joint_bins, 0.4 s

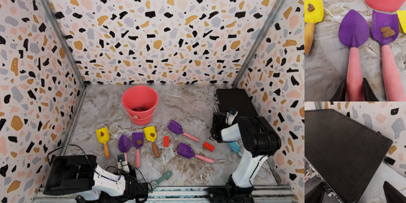R joints 3 109 35 35 53 19, 375 -421 55, 51 -77 -38, -77 -61 20, 92. L joints -87 81 14 -29 -55 -102, 143 199 21, 82 10 -56, 17 -98 7, 21. Camera -138 67 871, 65 -1 -76, -1 -100 0

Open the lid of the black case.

128 129 128 129 128 127 254 129 130 126 128 128 130 138
